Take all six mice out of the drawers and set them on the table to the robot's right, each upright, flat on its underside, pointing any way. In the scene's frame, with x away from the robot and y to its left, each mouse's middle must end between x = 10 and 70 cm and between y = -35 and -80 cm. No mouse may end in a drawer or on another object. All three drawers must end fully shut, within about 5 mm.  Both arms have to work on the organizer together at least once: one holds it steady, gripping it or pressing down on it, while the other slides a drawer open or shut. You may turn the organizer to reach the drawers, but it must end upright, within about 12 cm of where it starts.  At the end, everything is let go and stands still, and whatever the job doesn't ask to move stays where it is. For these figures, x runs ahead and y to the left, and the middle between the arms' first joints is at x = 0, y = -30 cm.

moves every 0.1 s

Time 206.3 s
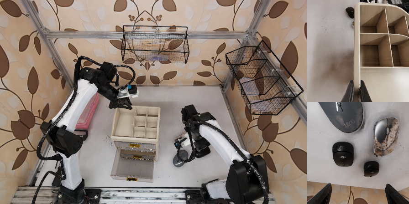C551 R554696340522596519457493590085 L473656363563577494492500400009

R485494467501493497500
R484495466501491496500
R479495459501487495500
R487496469500491497500
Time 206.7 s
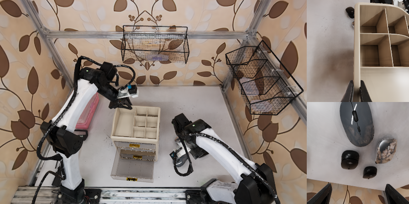C551 R548694331523595522447493585085 L473656363563577494492500400009

R489496469500491496500
R488497468501488496500
R486497468501487496500
R486496466501485497500
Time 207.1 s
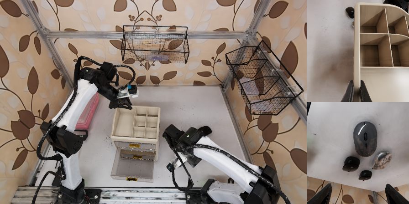C551 R541692321522594526434495575085 L473656363563577494492500400009

R486496466502483496500
R483495463502479496500
R484495463502479496500
R486495465502479496500
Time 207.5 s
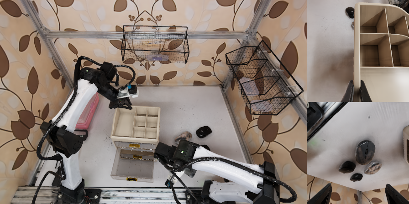C551 R534691311518593531419496558085 L473656363563577494492500400009

R486494468503479497500
R484493469504479498500
R482492470504479499500
R479491470504478499500
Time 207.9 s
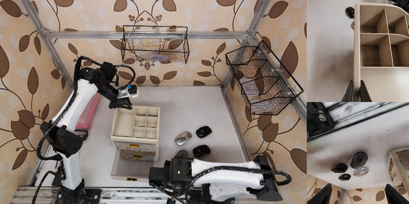C551 R526690298511592538405499531085 L473656363563577494492500400009

R479491469504478499500
R478491468504479500500
R477491467504479500500
R484493477504486500500
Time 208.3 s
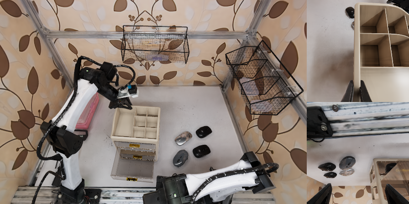C551 R518688287502590543400499507085 L473656363563577494492500400009

R481493479504488500500
R477494478505488500500
R472493474505487501500
R466496478505491501495
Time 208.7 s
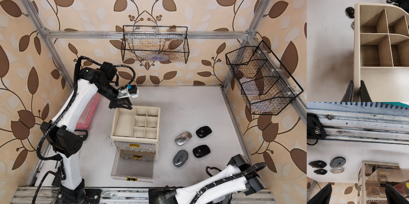C551 R511687280499589546400501495085 L473656363563577494492500400009

R462498486505496501495
R457500490505499502500
R469500494504499502500
R468502502504503503494
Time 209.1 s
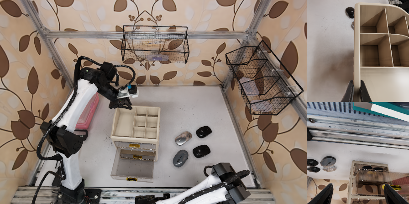C551 R499688275498587550400503492079 L473656363563577494492500400009

R466503508504506503494
R458505512505508502495
R468505510504506502500
R469504512504506502494
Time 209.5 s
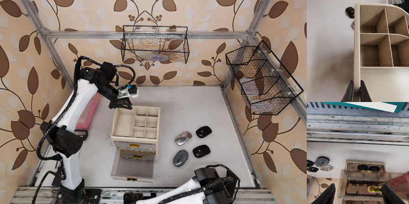C551 R487690278502585553400502500073 L473656363563577494492500400009

R469503514504507502494
R461505518505509501495
R474505515505506500500
R489502522504502499500
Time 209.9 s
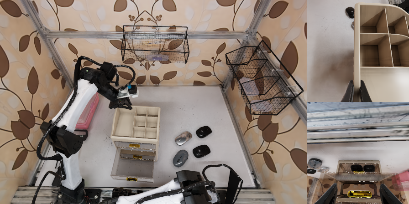C551 R476693282506583555400500509067 L473656363563577494492500400009

R500498529
R503496539
R504495546501497500500
R502491535501496501500
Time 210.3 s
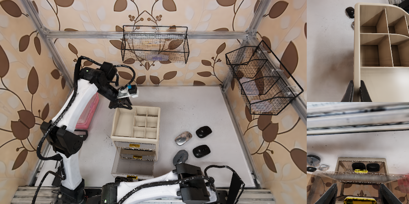C551 R477695294510583555401503513067 L473656363563577494492500400009

R500489535501495503500
R501490537502494502500
R502492536502495502500
R502491540502495502500
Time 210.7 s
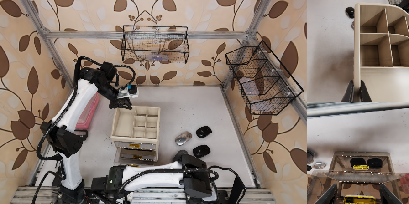C551 R478694303510583554401503513067 L473656363563577494492500400009

R502491542502495502500
R501491535502495502500
R501491534503495502500
R500491532503494502500
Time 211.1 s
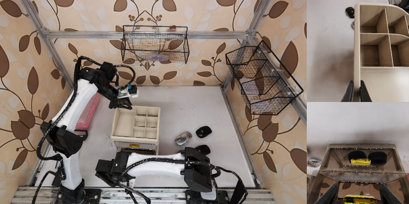C551 R478694315509584554401503513067 L473656363563577494492500400009

R501491528503495502500
R501490525503496502500
R500490515503496502500
R499490508503496502500
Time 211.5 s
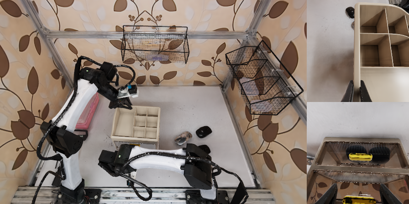C551 R479695322509584554401504510067 L473656363563577495492500400009

R498494494502497503500
R498498482501498503500
R498512479500498503500
R499522481499498503500
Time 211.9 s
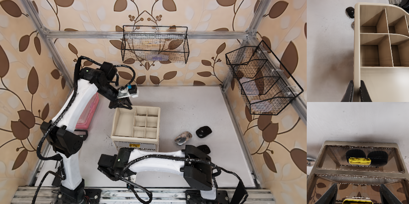C551 R479697318508584554400505509067 L473656363563577495492500400009

R500524488499499503500
R497522495499500505500
R494519498498500506500
R495519499498500505500
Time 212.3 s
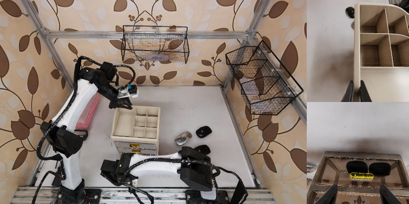C551 R479704317508584554400504509067 L473656363563577495492500400009

R496518499498499504500
R497517501498499503500
R498513501
R498511502
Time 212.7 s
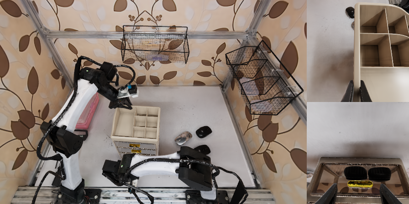C551 R479707317506584553400501510067 L473656363563577495492500400009

R499510504
R500511505
R501511506
R501510504498498499500
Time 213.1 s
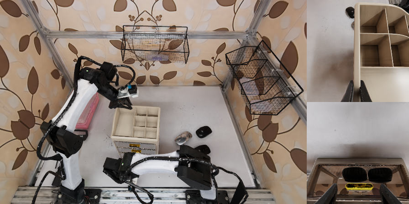C551 R479708319505585553401500511067 L473656363563577495492500400009

R500509502498497499500
R500508499499497499500
R500507498499497499500
R501507498499497498500
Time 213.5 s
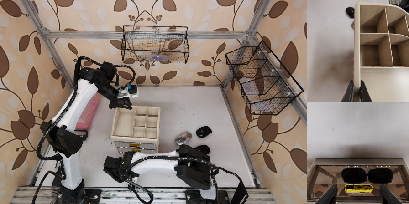C551 R478709320505585553401499510067 L473656363563577495492500400009

R501506498499497498500
R501506498499497498500
R501505498
R500503498
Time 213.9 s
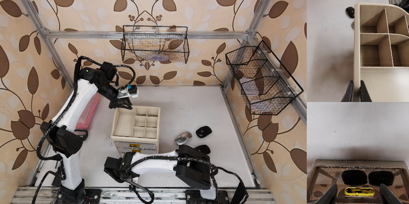C551 R479710320505585553400501509067 L473656363563577495492500400009

R500502498
hold
hold
hold
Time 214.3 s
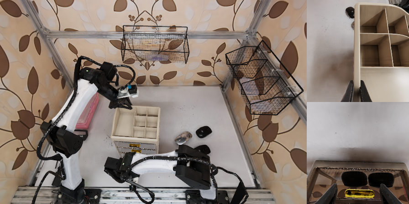C551 R479711320505585552400501508067 L473656363563577495492500400009

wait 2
R500499503500501501494
R500499506500501501494
R500499505500500501488
R500499505500500500488
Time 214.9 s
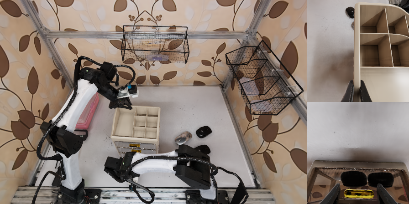C551 R479711320505585552400501508055 L473656363563577495492500400009

R501499504500501500488
R500499503500501500488
R500499503500501500488
R501498503500501500488
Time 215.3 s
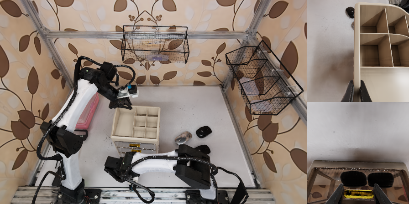C551 R479711321505585552400501507047 L473656363563577495492500400009

R501499503500501500494
R501499503500501500494
R500498495500501500494
R499498487500501500504
R498498472
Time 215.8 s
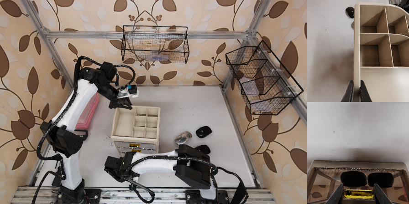C551 R478711320505585552400501507047 L473656363563577495492500400009

R498499459
R498499463
R498498462
R498498462
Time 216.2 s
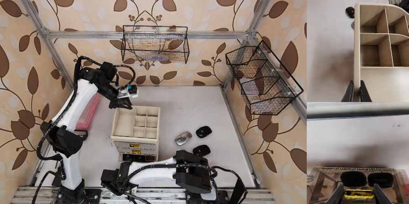C551 R478711309505585552400501508047 L473656363563577495492500400009

R498498464
R499498464
R499498469
R499498472
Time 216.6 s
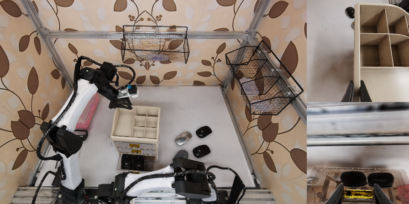C551 R477711300505585552400501508047 L473656363563577495492500400009

R500498475
R500499482
R500498484
R500498485
